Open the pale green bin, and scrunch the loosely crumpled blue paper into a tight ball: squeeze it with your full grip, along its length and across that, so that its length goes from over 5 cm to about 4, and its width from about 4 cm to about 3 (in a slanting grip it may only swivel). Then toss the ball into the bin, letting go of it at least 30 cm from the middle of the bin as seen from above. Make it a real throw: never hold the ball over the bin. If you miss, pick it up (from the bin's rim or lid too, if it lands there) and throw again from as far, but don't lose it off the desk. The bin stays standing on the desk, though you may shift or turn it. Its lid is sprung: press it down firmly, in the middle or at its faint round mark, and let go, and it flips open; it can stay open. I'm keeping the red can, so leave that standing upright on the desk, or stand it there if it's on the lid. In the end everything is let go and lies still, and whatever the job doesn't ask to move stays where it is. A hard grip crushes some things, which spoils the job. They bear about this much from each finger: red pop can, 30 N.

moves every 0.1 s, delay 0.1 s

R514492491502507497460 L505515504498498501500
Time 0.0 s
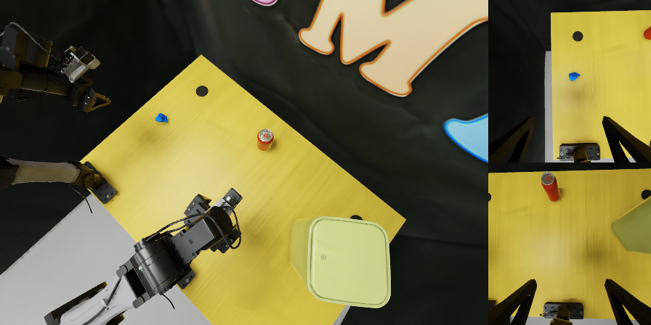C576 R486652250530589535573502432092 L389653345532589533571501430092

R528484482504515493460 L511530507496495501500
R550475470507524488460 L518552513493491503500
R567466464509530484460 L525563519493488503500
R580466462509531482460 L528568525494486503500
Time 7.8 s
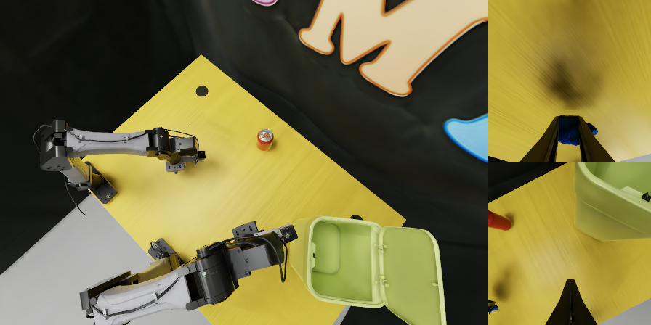C576 R513659235542589517535501406000 L436719300494600499509500400025

R498473527504491486500 L521523498501507494490
R498474528505491486500 L516516504501504495490
R497476530505490486500 L516507504501503495540
R497476530506490486500 L516503504501502495540
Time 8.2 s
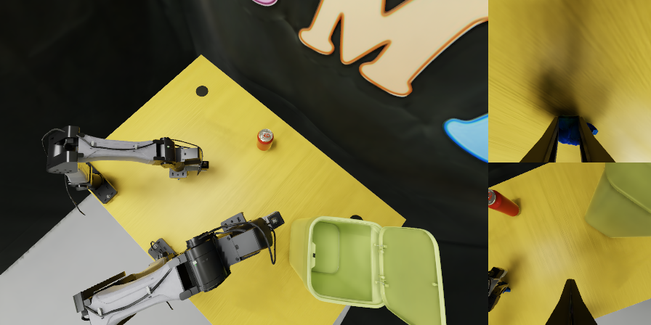C576 R506661241536591519544501410000 L438725297494600500501500400029

R496477532506489486500 L514502503501502496540
R494479533506489487500 L513501503501502496511
R492482536506488487540 L512499503501501497505
R491484538506487487540 L512497503501501497500
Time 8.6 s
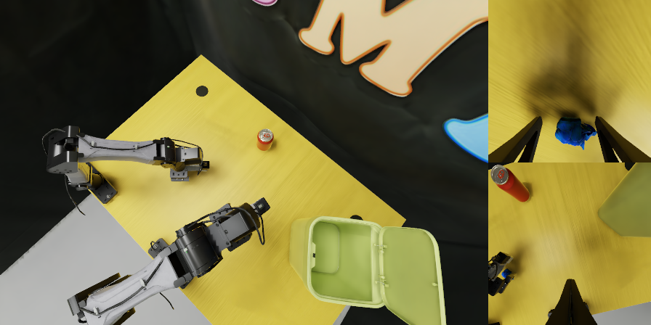C576 R497663247530593520555501416008 L438726297495600500501500400072

R488488540507486488540 L512479503501501497519
R487489542507486488540 L512461503500501497519
R485493545507484488540 L500442515501495496510
R484496549507483488525 L486430526502488494500
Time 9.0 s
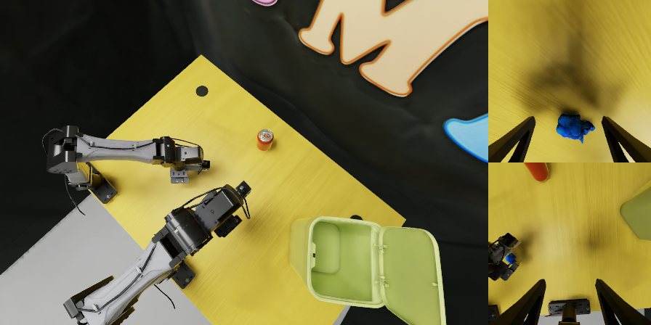C576 R486669255521596521568501427075 L439722297495600500501500400091

R483501551508482488509 L464437543503479493500
R484503555509481488500 L452448554504472492500
R485507560510480488500 L443465557504468493500
R485509565512478488500 L442475557503467494500
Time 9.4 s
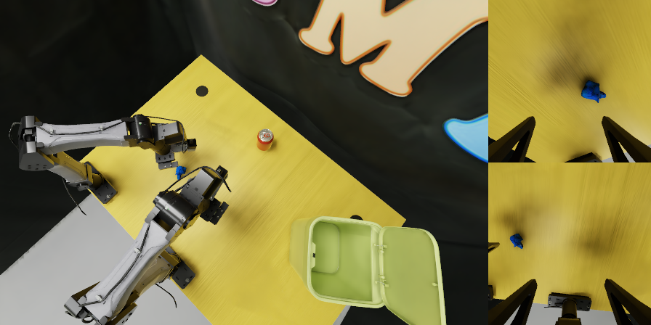C576 R471677263510598517583501444091 L429706310502600501522501403091

R482517571511476490500 L446477558504467493500
R480522575511475491500 L449474559506467492500
R475526578511475492500 L455474554506470492500
R471529580512474493500 L459475550506473492500
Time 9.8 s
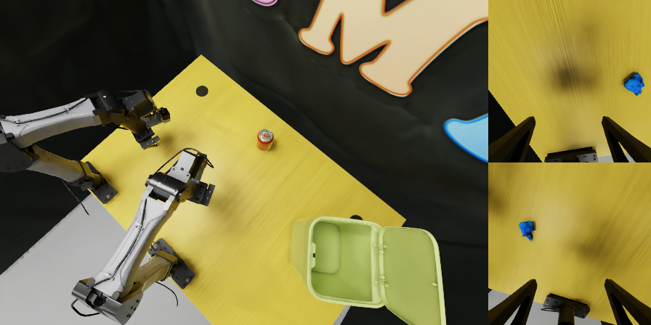C576 R459688273503599512595501468091 L409702329505600504557500418091

R469533577514477494500 L468479539506479494500
R467538575515479495500 L476482531505484495500
R473534566517486496500 L489485518504491496500
R478529561519491496500 L496486511504496496500
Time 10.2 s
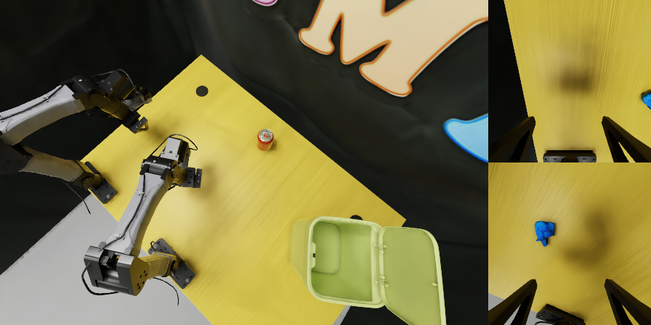C576 R445704283499600505600501493091 L398698341507599508574500433091

R490512555521496496500 L501487507504498497500
R497499552521499496500 L502487506504499497500
R502490550521500496500 L502487506504499497500
R503489546520500497500 L502487506504499497500
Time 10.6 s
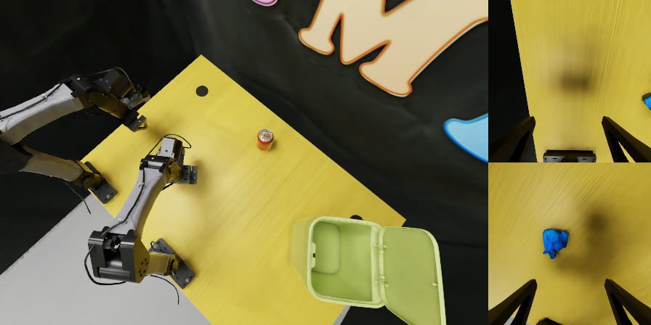C576 R441712286499600505600501499091 L397698342507599509575500434091

R502490544519500497500 L502487506504499497500
R502490543518500497500 L502489506503499497500
R502490540517500497500 L503492505502499498500
R502490535515501498500 L503495504
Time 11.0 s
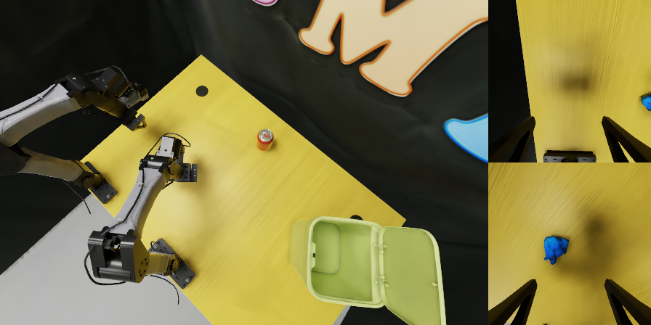C576 R441712289499600510600501500091 L397696342509599511576500435091

R504491531513501498500 L502498502
R504491526511501498500
R504493521509501498500
R503495514506501499500
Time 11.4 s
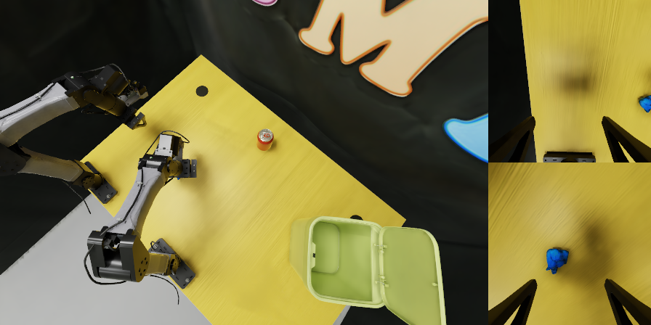C576 R441711294500598517600500499091 L397695343510599512576500435091

R502497508503501499500
R501498504
hold
hold
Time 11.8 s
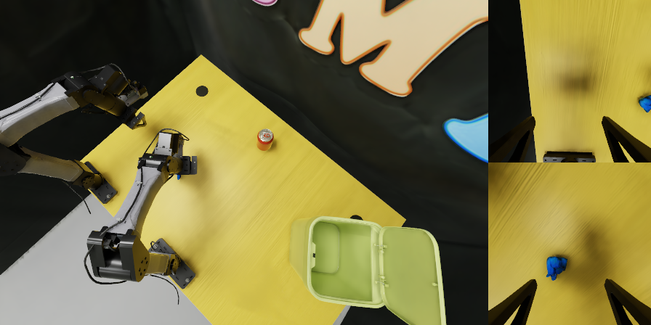C576 R442710298501598522600499498091 L397695343510599512576500435091

R500501498
R500501498
R500501498
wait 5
R497503497499484498500
R493506495499468495500
R490508494498455493500
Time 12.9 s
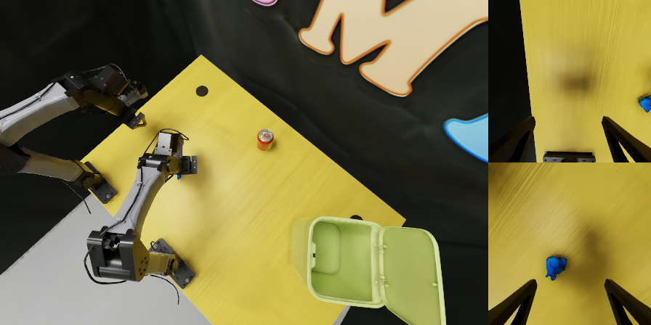C576 R442710298502598522600498503091 L397695343510599512576500435091

R488511493498448492500
R487513492497444492500
R486514491496443492500
R486514491496442491500
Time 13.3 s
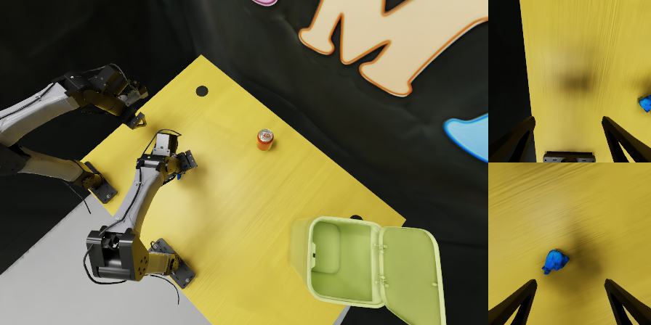C576 R440711297501598521591490541091 L397695343510599512576500435091

R485515490495441491500
R486516489494441491500
R487516489494442490500
R490523488491454493500
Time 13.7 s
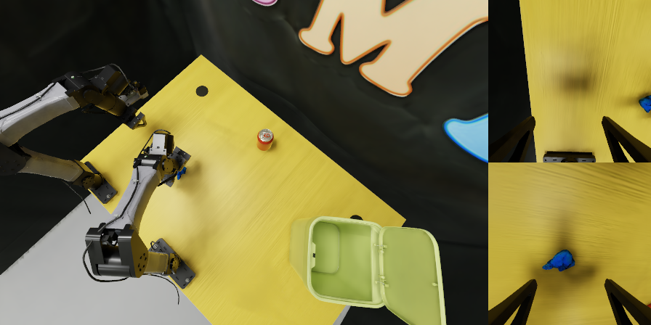C576 R437713296500598518555485582091 L397695343510599512576500435091

R493530488488467496500
R497533489486480498500
R499529491488488500500
R499517496492492500500
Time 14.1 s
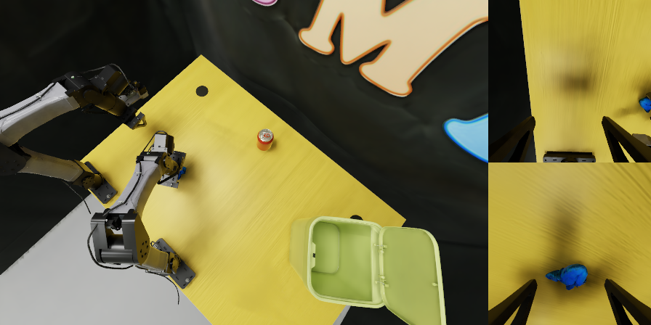C576 R434723294500600506521494598091 L397695343510599512576500435091

R499510497494495501500
R499506497495496501500
R499505495495497501500
R499503493495497501460
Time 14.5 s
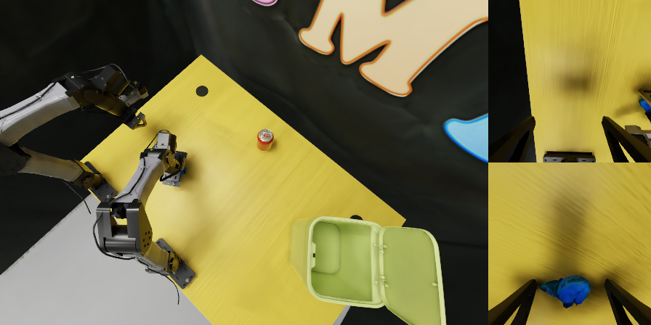C576 R434726295500600503518497598091 L397695343510599512576500435091

R499503493496497501460
R499503493496497501460
R499503493497497501460
R499503493497497501460
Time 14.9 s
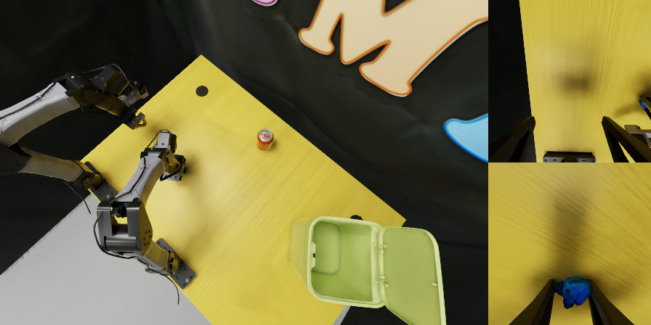C576 R434727295500600502518498598043 L397695343510599512576500435091

R499503493497498501473
R499502493497498501476
R499502494497499501477
R500502494497500500477
